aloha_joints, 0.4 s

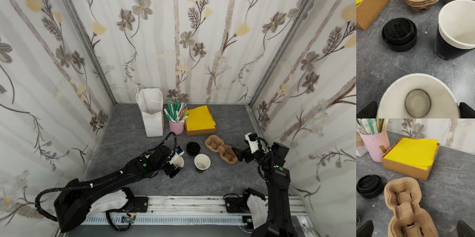R joints -26 42 32 -30 -48 -32, 253 -285 190, 78 45 -43, 50 -87 -1, 93. L joints -50 61 34 -18 4 4, 189 60 116, 39 -58 -72, -83 -55 -1, 93. Camera -128 56 883, 63 -1 -78, 0 -100 1
[-0.875, 1.071, 0.586, -0.308, 0.075, 0.074, 1.00, -0.449, 0.738, 0.551, -0.520, -0.846, -0.565, 0.99]

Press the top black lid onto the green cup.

[-0.835, 1.352, 0.982, -0.583, 0.112, 0.149, 1.00, -0.449, 0.738, 0.551, -0.520, -0.846, -0.565, 1.00]
